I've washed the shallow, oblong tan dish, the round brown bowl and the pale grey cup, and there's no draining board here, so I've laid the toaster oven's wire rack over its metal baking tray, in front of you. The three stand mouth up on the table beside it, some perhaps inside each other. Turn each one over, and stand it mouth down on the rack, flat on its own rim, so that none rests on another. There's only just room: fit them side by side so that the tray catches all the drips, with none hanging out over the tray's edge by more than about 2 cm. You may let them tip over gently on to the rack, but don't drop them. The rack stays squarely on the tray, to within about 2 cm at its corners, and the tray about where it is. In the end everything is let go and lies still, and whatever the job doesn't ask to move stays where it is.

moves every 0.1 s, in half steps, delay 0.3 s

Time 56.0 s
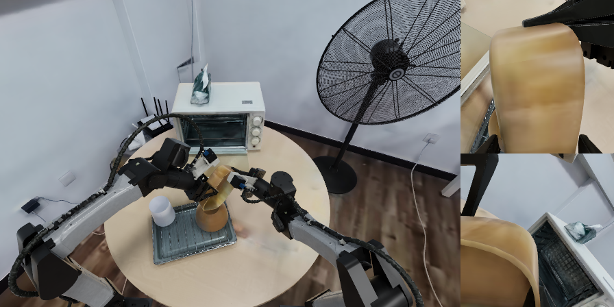C546 R497646373427500568548430552003 L480651358563571531552490415063

L502504500500500500488
L502504502
L502504500
L502504500
L500504500
L500504500
L500504500
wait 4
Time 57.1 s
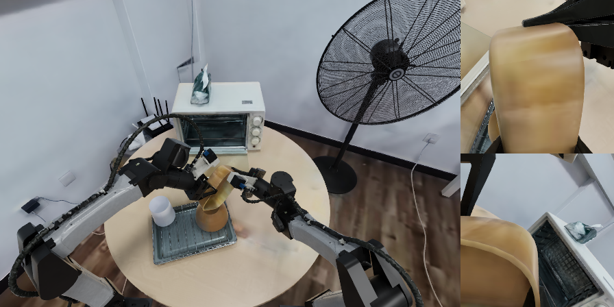C546 R497647373427500568548430552003 L480652358563571531552490415051

R498496498498500500524
R500496498500500500524
R500496498500500500518
L502492500
L502490500
L502490500
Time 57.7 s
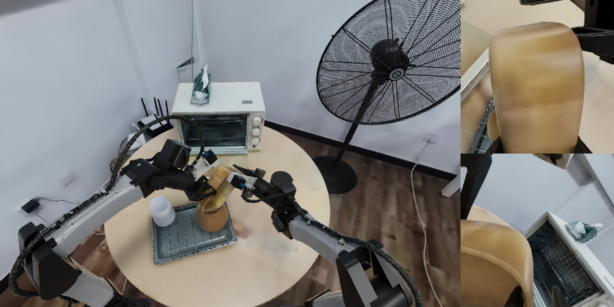C546 R497647373427501568548430553025 L480653358563571531553490416051

L502490500
R521496479 L502490500
R543498459 L502490500
R547504457 L500490502
R557520452492504493500 L500490502
R559532454483508489500
R567540456475512484523 L481500483509498511490
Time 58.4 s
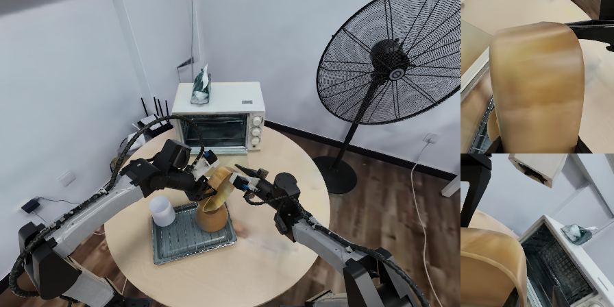C546 R500643369427498568549429551026 L480653358563571531553490416051

R570540463471514480523 L462500466518496523490
R573544483466516476531 L441494450526494534490
R574542497462516474519 L427484433531494540490
R578528505462518474529 L418488433533492544490
R580520505462516474520 L410502440533490548490
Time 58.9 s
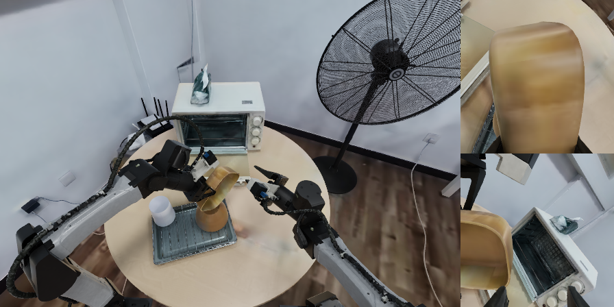C546 R511638361432500573551429548048 L479653358560573533554493416051

R580522495462516474518 L408528446531488552490
R579526489460516477508 L409544450531486552490
R549540485467508482505 L413558456531486552490
R523546486473500488500 L415562461533484552490
R503550490480496493500 L422564471537482550490
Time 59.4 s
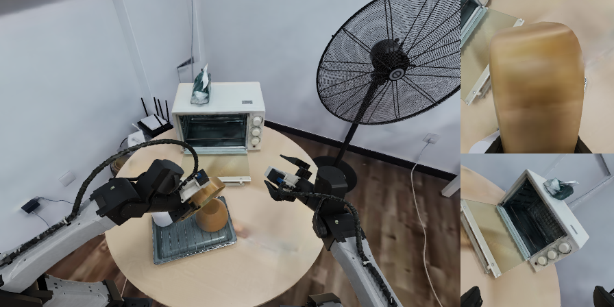C546 R528634362445519581551430550089 L468648344543576548553522418051

R500538494486494495500 L426566479539480548490
R498526498492496497500 L431570484539480546490
R498522500494496498500 L435570490541478545490
R500518502 L439570494543480543490
R500514502 L446572497545480543490
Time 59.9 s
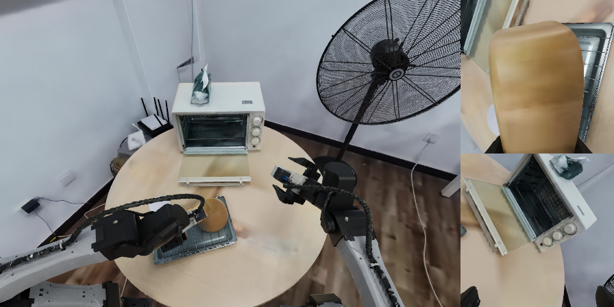C546 R535637360451532581549433556093 L456663331517575564541554426051

R500512502 L450574501545480545490
R500510500 L454572503547482543490
R500508500 L458570505547484541490
R500508500 L462566506547488539490
R500506500 L471536510538492528490
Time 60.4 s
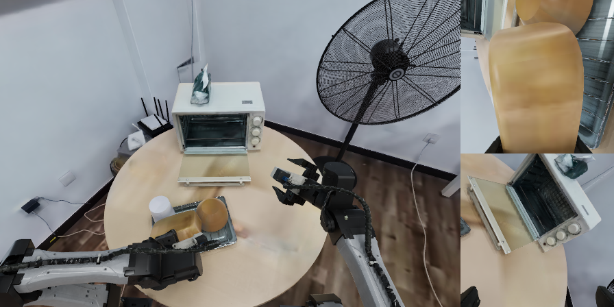C546 R535638360450534580547434558093 L450680327493563578526576441051

L475528512531496518490
L479520511525498508490
L479522509521500511490
L480526507517502511490
L482520505515504509490
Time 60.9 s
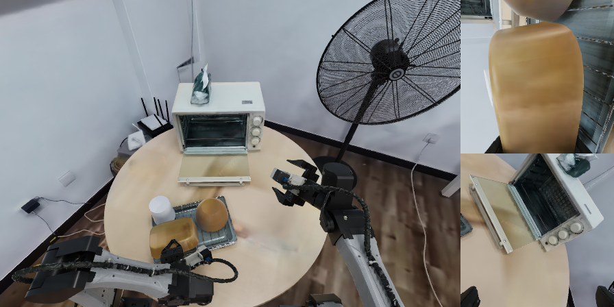C546 R535639360450535579547434559093 L448694327478548585515588454051

L482516505513504509490
L480512505513504511490
L480510505513504513490
L478508505511504513490
L478508505511506513490
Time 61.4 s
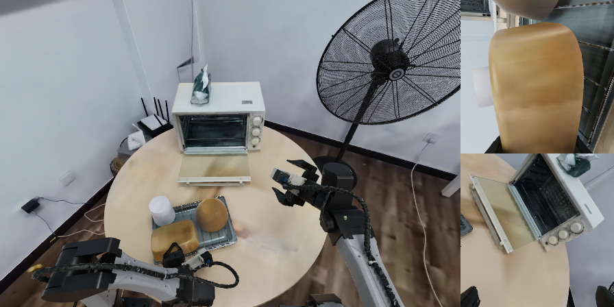C546 R535639360450535579547434559093 L447701327477545586517589458051

L478508505511506513490
L478510503509504513490
L478508501507504514490
L478506499505502512490
L478504499503502512490
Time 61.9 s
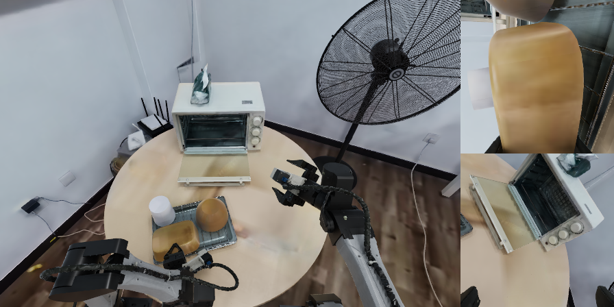C546 R535639360450535579547434559093 L447703328478542588516590461051

L478504499503502512490
L478504499503502512490
L478504499503502512490
L480504499503502512490
L484502499501500508490
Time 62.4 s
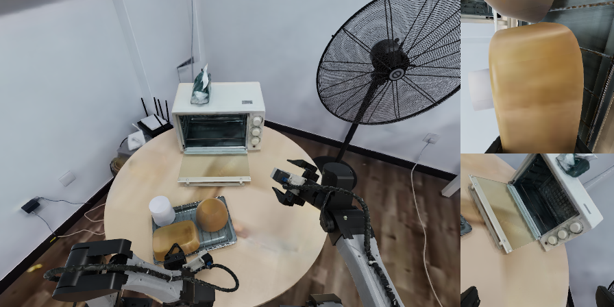C546 R535639360450534579547434558093 L447703328478541588515591462051

L490498499
L494496500
L496496500
L496496500
L496496500
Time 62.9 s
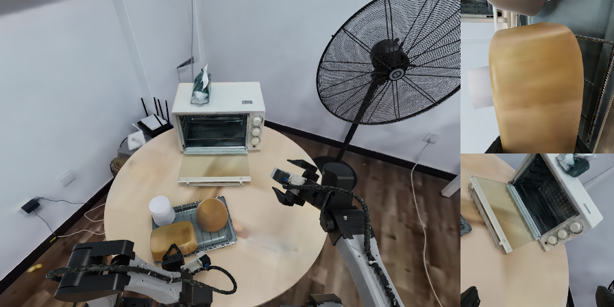C546 R535639360450534580548434558093 L445704328477539589512592462051

hold
hold
hold
hold
hold
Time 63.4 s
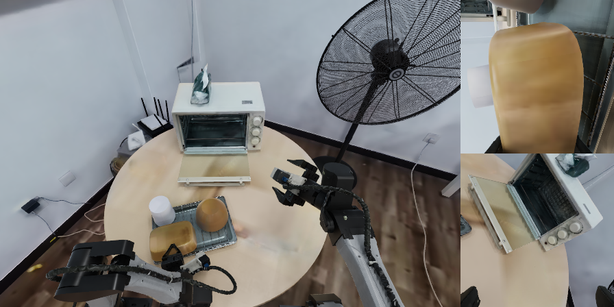C546 R535639360450534580548434558093 L445704328476539589511592462051

L502492500502500500514
L502486500502500498513
L505486488502500498510
L512488475
L519490459
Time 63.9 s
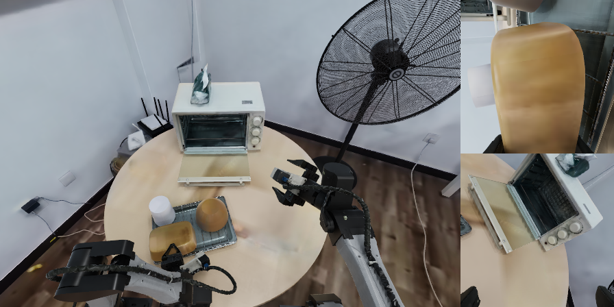C546 R535639360450534580548434558093 L444704328476539589510592462053

L519496449
L509470451490496499506
L499440460484494497506
L493402482476494496516
L490376501472494494513
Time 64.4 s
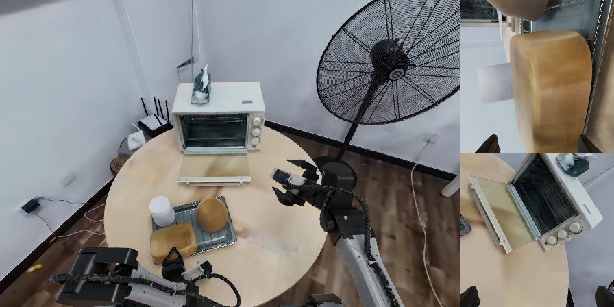C546 R535639360450534580548434558093 L447702323479538590511592463063

L486378507470498502518
L483390509471500510512
L484438501479504517507
L488474497485504519500
L492498497491504517500
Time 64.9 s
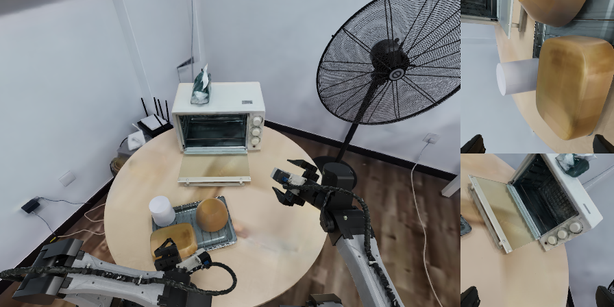C546 R535639360450534580548434558093 L449681320483552584523585452089

L498502498493502508500
L502502498494502504500
L504502500
L504500500
L506500500
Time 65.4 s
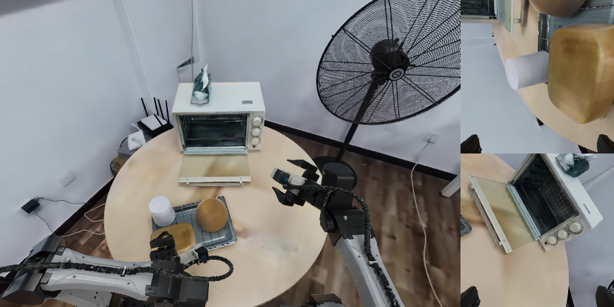C546 R535639360450534580548434558093 L447675320480556581516583446092

L506500500
L504500500
hold
hold
hold
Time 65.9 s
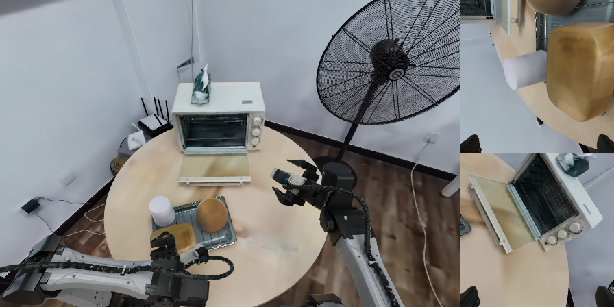C546 R535639360450534580548434558093 L447675319480557579514582445092

hold
hold
hold
hold
hold
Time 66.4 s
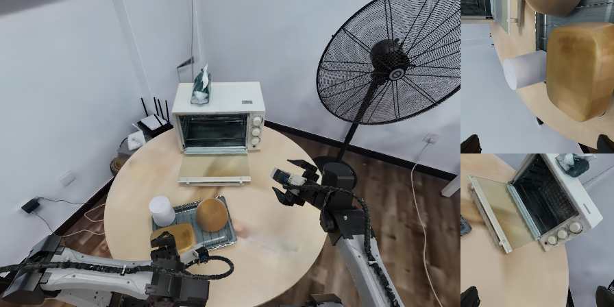C546 R535639360450534580548434558093 L447675319480557579514582445092

hold
hold
hold
hold
hold
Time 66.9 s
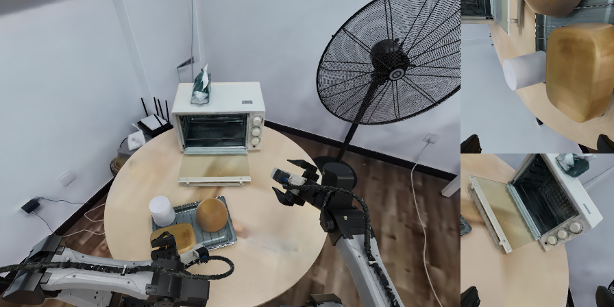C546 R535639360450534580548434558093 L448675319480557579515582445092

done
